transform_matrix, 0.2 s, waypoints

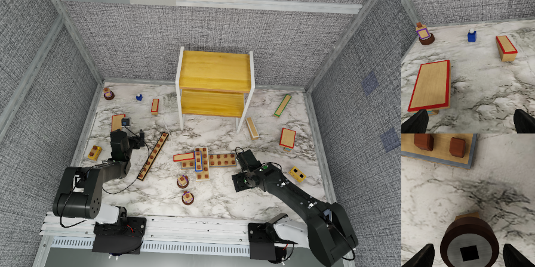R 196 -192 46, 21 6 -98, 30 -95 0, 74. L 389 321 87, 89 12 -44, 8 -99 -10, 92. Camera -91 0 981, 48 0 -88, 4 -100 2
right matrix: 0.932 0.297 0.206 0.196 0.290 -0.955 0.063 -0.192 0.216 0.001 -0.976 0.046; gripper: 0.074
left matrix: 0.451 0.084 0.888 0.389 -0.055 -0.991 0.122 0.321 0.891 -0.104 -0.443 0.087; gripper: 0.092

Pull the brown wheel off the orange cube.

right matrix: 0.926 0.298 0.233 0.205 0.289 -0.955 0.073 -0.189 0.244 0.000 -0.970 0.044
